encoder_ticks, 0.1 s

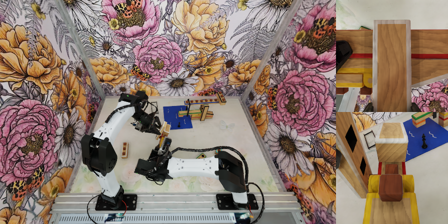R joints 79 115 88 -46 64 91, 231 80 150, 91 -5 -42, -19 -93 -31, 31. L joints -18 103 100 -82 43 -95, 289 90 219, -16 -66 -73, 97 -25 2, 31. Camera -124 54 866, 64 -1 -77, -1 -100 1
2946,3355,3050,1530,2775,3083,31,1840,3219,3180,1112,2532,968,31

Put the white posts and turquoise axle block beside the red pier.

2944,3358,3048,1535,2779,3077,0,1837,3219,3180,1113,2534,967,0
